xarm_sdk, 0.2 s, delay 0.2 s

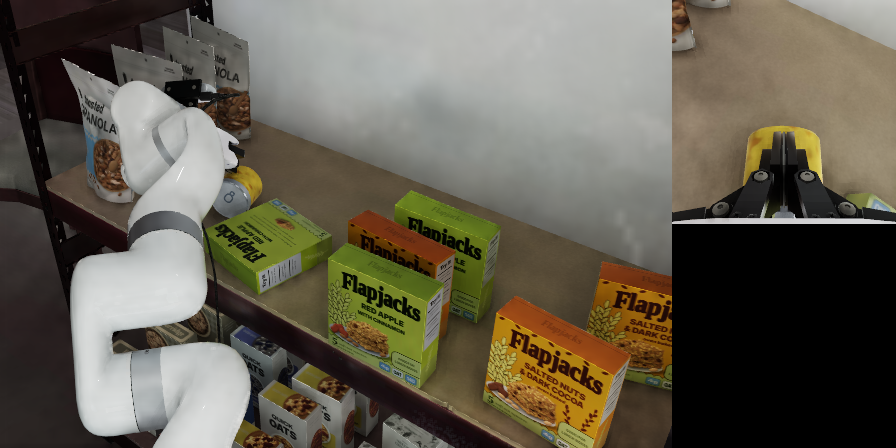R 599 520 88, 72 12 -68, 34 -92 19, 0. Camera -213 -326 744, 66 50 -56, 60 -80 0
arm.set_servo_cartesian([599.2, 520.1, 88.3, 164.1, -44.7, 31.8])
arm.set_gripper_position(0)

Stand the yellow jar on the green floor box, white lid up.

arm.set_servo_cartesian([585.6, 509.9, 92.4, 164.0, -44.1, 31.9])
